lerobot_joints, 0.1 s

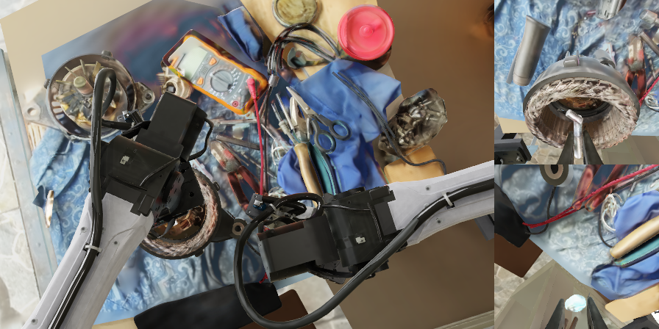R joints 78 108 89 -69 1 39, 77 -46 110, 2 4 -100, 64 -77 -2, 19. L joints -52 110 97 -78 1 -46, 223 120 134, -1 0 -100, -10 -100 0, 7. Camera 85 69 1036, 15 -8 -99, -47 -88 0
{"right_j1.pos": 77.8, "right_j2.pos": 108.3, "right_j3.pos": 88.8, "right_j4.pos": -68.6, "right_j5.pos": 1.2, "right_j6.pos": 38.7, "right_grip.pos": 21, "left_j1.pos": -51.6, "left_j2.pos": 110.1, "left_j3.pos": 96.9, "left_j4.pos": -77.7, "left_j5.pos": 0.8, "left_j6.pos": -45.5, "left_grip.pos": 8}

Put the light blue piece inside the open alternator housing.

{"right_j1.pos": 76.8, "right_j2.pos": 105.0, "right_j3.pos": 89.7, "right_j4.pos": -69.4, "right_j5.pos": 0.5, "right_j6.pos": 45.1, "right_grip.pos": 5, "left_j1.pos": -52.0, "left_j2.pos": 111.0, "left_j3.pos": 92.5, "left_j4.pos": -73.2, "left_j5.pos": 0.6, "left_j6.pos": -40.5, "left_grip.pos": 3}
